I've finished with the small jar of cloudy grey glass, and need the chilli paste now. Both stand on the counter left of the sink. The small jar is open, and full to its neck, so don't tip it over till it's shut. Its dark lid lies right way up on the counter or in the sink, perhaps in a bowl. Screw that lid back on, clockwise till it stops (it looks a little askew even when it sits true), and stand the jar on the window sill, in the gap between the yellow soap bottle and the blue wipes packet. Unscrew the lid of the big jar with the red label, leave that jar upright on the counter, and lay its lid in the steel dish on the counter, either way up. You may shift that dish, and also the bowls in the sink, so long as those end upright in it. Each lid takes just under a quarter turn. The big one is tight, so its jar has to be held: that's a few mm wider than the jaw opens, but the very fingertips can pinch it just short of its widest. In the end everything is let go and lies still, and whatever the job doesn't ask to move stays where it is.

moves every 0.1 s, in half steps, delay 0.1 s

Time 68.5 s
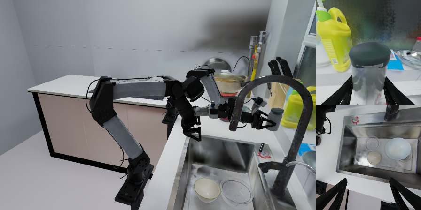C524 R544600418553584511487521403094 L646605452594501466466499406061

R472580483458452508500 L580512469505508502490
R476578484461458510500 L563512481505506502490
R478576483461458510500 L563508481
R479578485461456510500 L567508475
R476580484461456510500 L573508466
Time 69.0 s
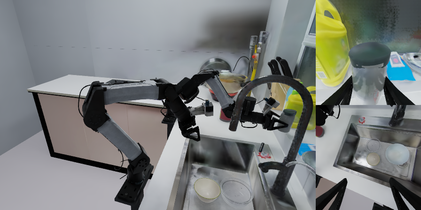C524 R540600418556581515504515401094 L660606447593502464464500407061

R478578483463460509500 L560512473
R485576484464468512500 L547526483
R493578483466474516500 L539530489
R496578484466480518500 L534530488
R496580484468482517500 L529526492
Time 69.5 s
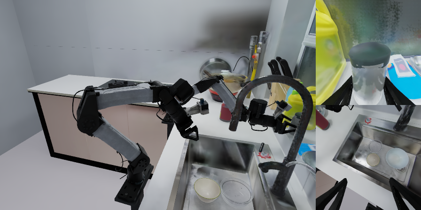C524 R538600418558579519515512402094 L669610442593504463463500407061

R496580484469484519500 L526518494
R496580484469484519500 L524510495
R496570484471486518500 L523504497
R497548486477488512500 L521508498
R498522490484490504500 L521512498
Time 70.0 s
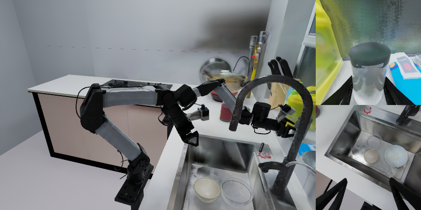C524 R538608417551585514518505402094 L672612441593504463462500407061

R500508494491494499500 L519512499
R501504497496496500500 L515512500
L510512503
L508512503
L508512503
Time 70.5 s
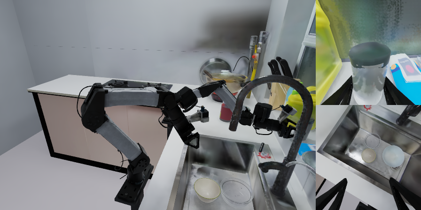C524 R538610416551586511522500403094 L674612440593503463462500407061

L508512503
L508512503
L505512502
L503512503
L501512502
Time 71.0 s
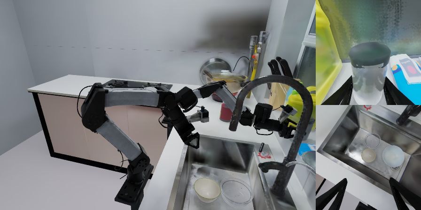C524 R538610416550586511522499403094 L675612440593502463463501407061

L501512502
L501512502
L500512500
L500510500
L500510500
L500510500
L500510500
L500510500
L498510501
L498510501
L498518501
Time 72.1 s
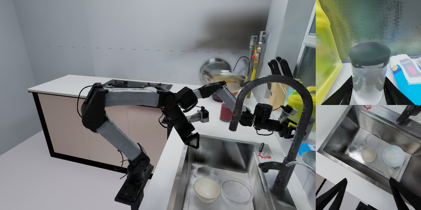C524 R538610416550586511522500402094 L675612440593501463463501407061

L498524501
L498524501
L498524501
L498522501502500504524
L498524501502500504524
L498522501502500504521
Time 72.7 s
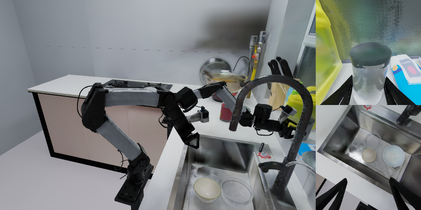C524 R538610416550586511522500402094 L675615440593501463463501407084

L498506501
hold
hold
L472490511
L446480522
L433474527
